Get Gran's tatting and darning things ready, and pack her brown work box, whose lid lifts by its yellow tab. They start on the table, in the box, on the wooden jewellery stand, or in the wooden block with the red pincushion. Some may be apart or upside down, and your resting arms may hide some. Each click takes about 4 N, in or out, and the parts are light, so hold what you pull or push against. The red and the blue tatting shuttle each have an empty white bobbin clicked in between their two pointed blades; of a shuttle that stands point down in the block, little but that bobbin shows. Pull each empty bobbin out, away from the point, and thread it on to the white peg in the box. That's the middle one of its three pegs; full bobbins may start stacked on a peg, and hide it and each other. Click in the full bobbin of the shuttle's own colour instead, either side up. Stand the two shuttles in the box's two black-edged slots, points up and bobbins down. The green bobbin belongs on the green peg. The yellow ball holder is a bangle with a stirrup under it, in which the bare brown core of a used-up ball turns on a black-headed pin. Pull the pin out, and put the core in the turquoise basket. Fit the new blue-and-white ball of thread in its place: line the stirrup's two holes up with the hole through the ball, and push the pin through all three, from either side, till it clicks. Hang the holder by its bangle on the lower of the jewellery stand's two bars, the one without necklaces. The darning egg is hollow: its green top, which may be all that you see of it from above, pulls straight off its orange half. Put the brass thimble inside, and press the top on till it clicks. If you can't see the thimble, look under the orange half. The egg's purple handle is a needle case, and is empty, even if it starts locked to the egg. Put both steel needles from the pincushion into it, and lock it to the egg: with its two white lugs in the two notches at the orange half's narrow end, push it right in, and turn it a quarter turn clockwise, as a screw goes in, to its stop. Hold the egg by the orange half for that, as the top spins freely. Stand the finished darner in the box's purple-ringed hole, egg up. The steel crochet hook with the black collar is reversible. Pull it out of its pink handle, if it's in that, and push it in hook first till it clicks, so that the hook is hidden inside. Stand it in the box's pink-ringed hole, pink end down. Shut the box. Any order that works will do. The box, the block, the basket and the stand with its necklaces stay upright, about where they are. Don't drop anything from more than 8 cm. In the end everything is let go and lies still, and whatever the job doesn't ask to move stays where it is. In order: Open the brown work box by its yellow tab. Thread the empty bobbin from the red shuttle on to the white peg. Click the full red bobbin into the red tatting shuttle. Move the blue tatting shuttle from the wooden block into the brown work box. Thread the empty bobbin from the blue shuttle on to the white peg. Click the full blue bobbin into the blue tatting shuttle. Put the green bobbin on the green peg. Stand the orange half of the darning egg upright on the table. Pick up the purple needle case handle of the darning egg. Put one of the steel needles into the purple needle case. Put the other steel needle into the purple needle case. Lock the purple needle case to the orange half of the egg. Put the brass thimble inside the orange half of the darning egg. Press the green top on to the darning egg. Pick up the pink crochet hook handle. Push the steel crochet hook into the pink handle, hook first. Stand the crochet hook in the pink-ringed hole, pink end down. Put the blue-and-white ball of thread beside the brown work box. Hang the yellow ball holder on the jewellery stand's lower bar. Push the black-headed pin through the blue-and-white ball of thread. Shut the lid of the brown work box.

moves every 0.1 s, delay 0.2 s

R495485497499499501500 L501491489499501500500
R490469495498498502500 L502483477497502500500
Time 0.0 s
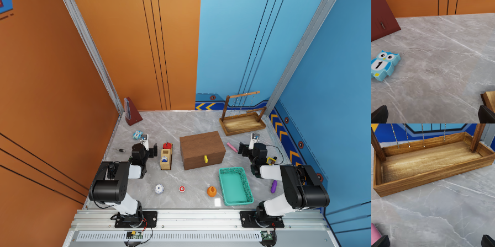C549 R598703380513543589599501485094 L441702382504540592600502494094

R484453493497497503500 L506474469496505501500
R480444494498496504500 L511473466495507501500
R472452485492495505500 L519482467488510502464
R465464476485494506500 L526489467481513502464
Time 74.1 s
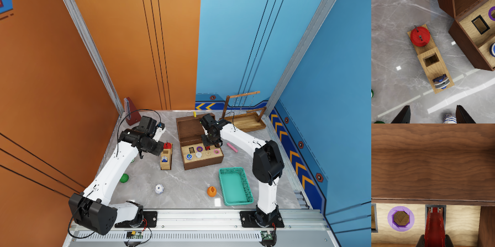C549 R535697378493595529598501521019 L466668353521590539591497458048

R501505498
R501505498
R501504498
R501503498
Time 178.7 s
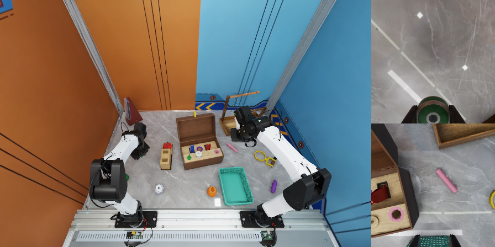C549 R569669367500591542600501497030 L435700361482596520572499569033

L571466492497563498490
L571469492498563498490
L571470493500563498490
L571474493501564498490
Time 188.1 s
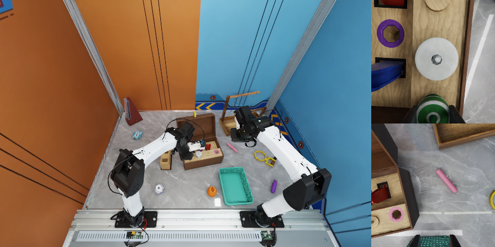C549 R569669367500591542600501497030 L506695355532594507526498403033

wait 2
L499501499500500501514
L499501499500500501513
L499501499500500501512
hold
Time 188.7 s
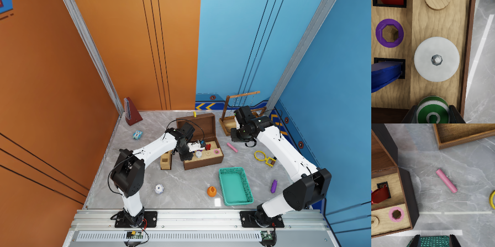C549 R569669367500591542600501497030 L506695355532594507525499403038

L499498500
L499495500
L499481500
L499467500
L502458497501502500500
L504457492501505500500
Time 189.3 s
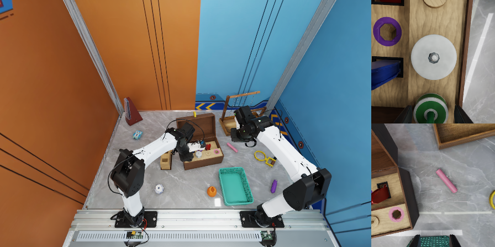C549 R569669367500591542600501497030 L506694355532595506525498403044

L510470472499515500536
L517480456499524500536
L526495441499528498519
L533506435499527497500
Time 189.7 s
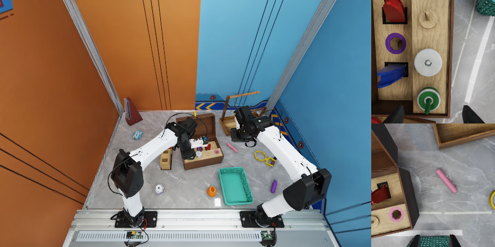C549 R569669367500591542600501497030 L509684354533594507521499402061

L532519437499521497500
L534524446499515496500
L535527456500509495500
L536526461501504494500
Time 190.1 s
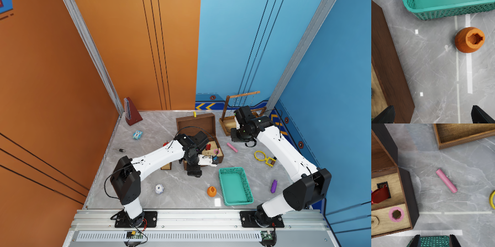C549 R569669367500591542600501497030 L518687333531595495493497400079

L534524470501501494500
L531523478502499494500
L525523492502497496500
L520527500501496497500
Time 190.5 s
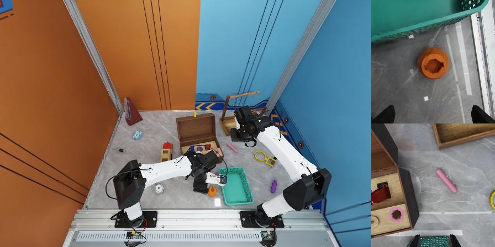C549 R569669367500591542600501497030 L528698315532594489479496402079

L513520505501496499500
L508512505501497499500
L506504506
L504503505
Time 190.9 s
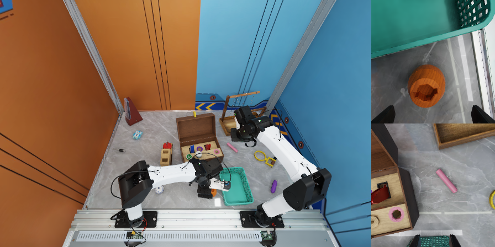C549 R569669367500591542600501497030 L532705312534594490480497402079

L502503504
L502503503
L501504503
L501504503
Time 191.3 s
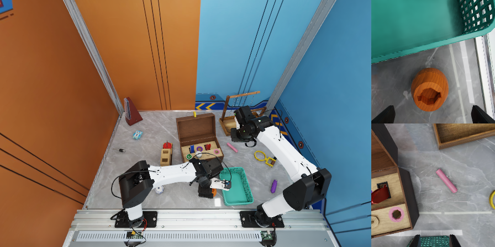C549 R569669367500591542600501497030 L533705313535593491481498402079

L501503504
L501504503
L501504503
L501504503
L501504504
L501504503
L501504503
L501504502
L501504502
L501504502
L501504502
L500503502
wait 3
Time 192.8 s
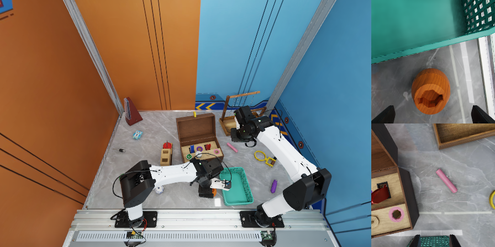C549 R569669367500591542600501497030 L533706313535593491482498402079

R503493481498502506500 L504506500
R507486461496504511500 L506513500
R503479443491507520500 L509520500
R498479434485510526500 L509523500
R481483436476513534540 L508518500
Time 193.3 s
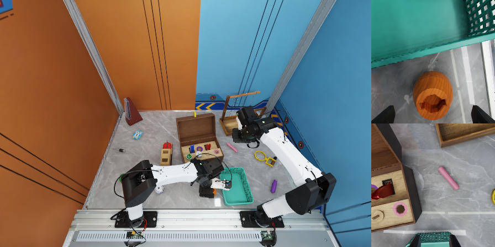C549 R570665363495590543600507495030 L534708314535593492482498402079

R466485440468516541540 L507512499
R450484450461518544526 L505505500
R442484456457519545506 L503502500
R433486470452519543500 L501502499500500499460
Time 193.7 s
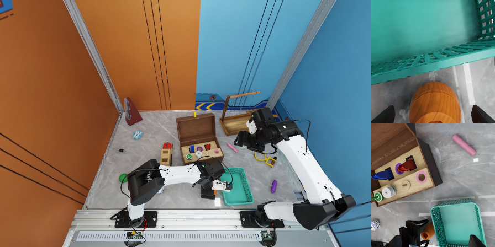C549 R566657346471591531591536479071 L536713314534594492483498402079

R429489480449519542500 L500502498500500500460
R430490496453516535500 L499503498500500500460
R434492507458513530500 L499502498500500500460
R441493521467510523500 L499502498500501500460
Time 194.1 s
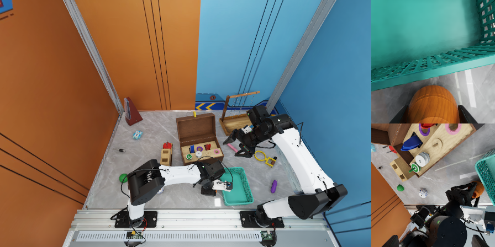C549 R548653340440580504566552445075 L537713314536593492483498402050

R446496528474508519500 L499502498500501500460
R455500522482505514500 L499502498
R462505512487503510500 L499502498
R472505503492502507500 L499497498
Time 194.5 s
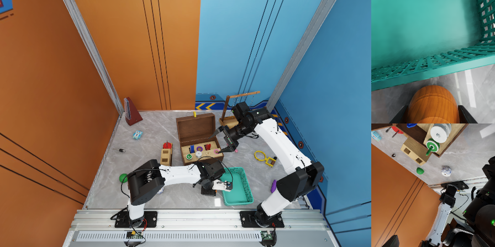C549 R531653346425565488549543424075 L537713314536593492483498401050

R478507499494501505500 L499492498
R486509498494500503500 L499485498
R492506498494500502500 L499478498
R495504497495500502500 L499471498
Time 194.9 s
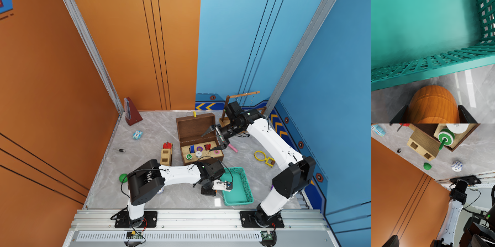C549 R524654349421561487545542421075 L537713314536593492483498401050

R495504496495499502500 L501463499
R496505496495499502500 L499451507502503492490
R496505495495499502500 L495443513504506485490
R496505495495499502500 L490434520509512474490
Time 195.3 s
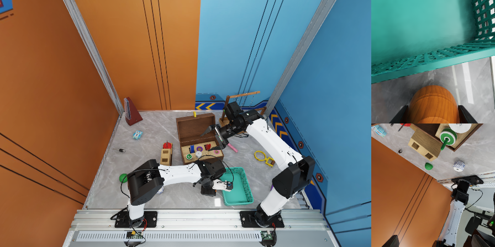C549 R523654349421560488544542421075 L536710314533594491483497402050

R496505495495498501500 L485432526513516467490
R497505495495498501500 L484433529522521461490
R497505495495498501500 L489430530530526457490
R497504495495498501500 L493430531539528457490
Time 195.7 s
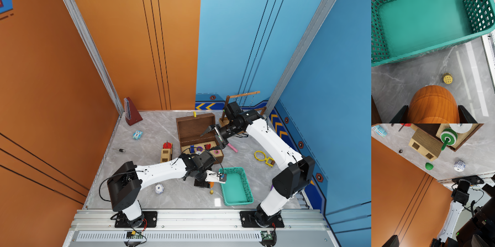C549 R523654349421560488544542420075 L530695321552585496477509403050

R497505495495498501500 L495428531546528457490
R497505495495498501500 L496432530552527461490
R497505495495498501500 L494435529557525464490
R497504495495498501500 L494439526559522468490
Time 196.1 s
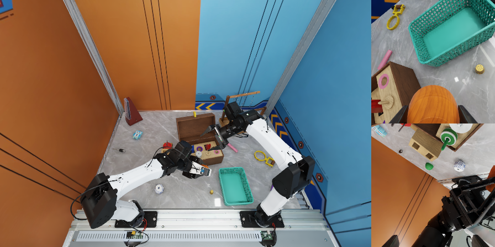C549 R523654349421560488544542420075 L522682331579561507470548417050

R497504495495498501500 L493441524561520472490
R497505495496498501500 L494445519557517476490
R497505496496498501500 L494448516554514480490
R497505496496499501500 L495457512548511484490
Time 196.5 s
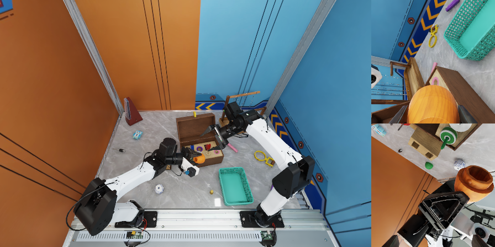C549 R523654349421559488544542420075 L518673341593534515477586454050

R497505496496499501500 L494465510544509487490
R497505496496499501500 L496471505532507491490
R497505496496499501500 L498476501522505494490
R497505496496499500500 L500480497514504496490
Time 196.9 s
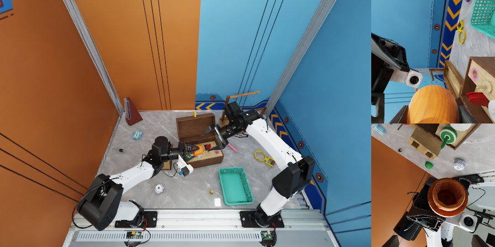C549 R523654349420559487544542420075 L516665347598514517487599494050

R498506496496499500500 L499485498509502497490
R497505496496499500500 L499487499506502497490
R498505496496499500500 L499489499505501498490
R498506496496499500500 L499490499504501498490
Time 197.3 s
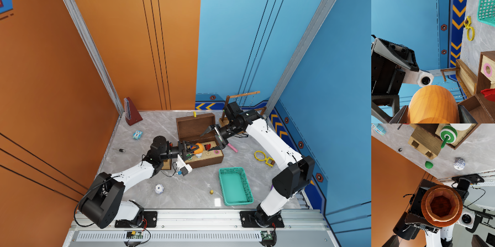C549 R522653349420559487544542420075 L516663347598510516489599505050

R498505496496499500500 L499491499504501498490
R498505496496499500500 L499491499504501498490
R498505496496499500500 L499491499504501498490
R498506496496499500500 L499492499503501498490
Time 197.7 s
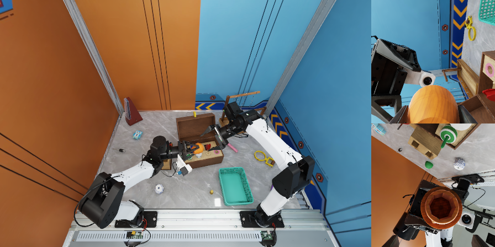C549 R522653349420559487544542420075 L516662347598509515490599507050

R498505496496499500500 L499492499503501499490
R498505497496499500500 L499493499503501499490
R498505497497499500500 L499493499503501499490
R498505497497499500500 L499493499
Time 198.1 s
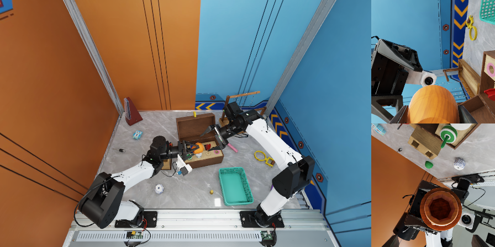C549 R522653349420559487544542420075 L516662347598508515490599508050

R498505497497499500500 L499493499
R498505497497499500500 L499493499
R498505497497499500500 L499493500
R498505497497499500500 L498493500
R499505498497499500500 L499493501
R500503499 L499493501
R500502499 L499493501
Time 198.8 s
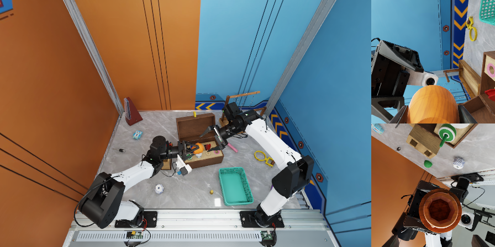C549 R522654348420559486544540420075 L515662346599508514490599508050

L499493501
L499493501
L500493501
L500497500501500499490
L500500500500500500490
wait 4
R496504499500501500500
R490509498
R485512498500502501500
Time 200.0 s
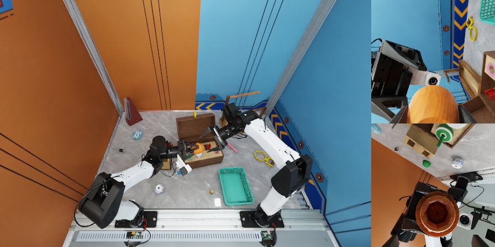C549 R522655348420558484545539419075 L515662346599508514491599509050

R483509501502503502500
R483506504503504503500
R484503505505505503500
R489497506506504503500
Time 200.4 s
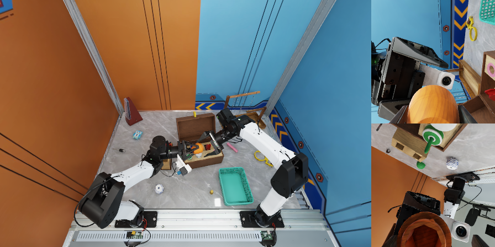C549 R518662345421558480546533418075 L515662346599508514491599509050

R494492507506504502500
R498489509506504502500
R500490507505504501500
R501491506505503501460
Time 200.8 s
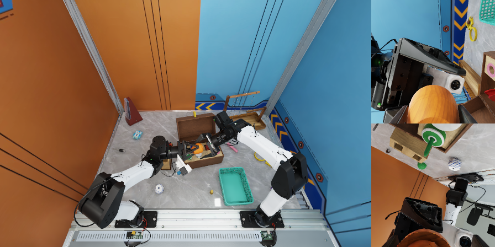C549 R514665345420557481544534417075 L515662346599508514491599509050

R501491505505503500460
R502492504504503500460
R502493503503503499460 L499500503
R502493503504503499460 L499499503
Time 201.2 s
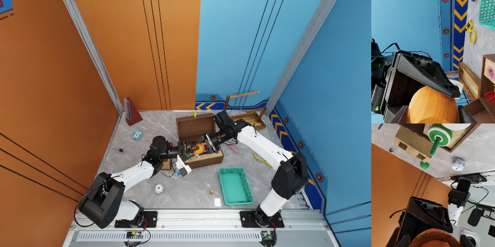C549 R513664346419556482543536417051 L516662345599508512491599508050

R502493503504503499460 L499500503
R502493503504503499490 L499500502
R502493503504503499490 L499500502
R502493503504503499490 L499500503
R502494503503502500490 L499500503
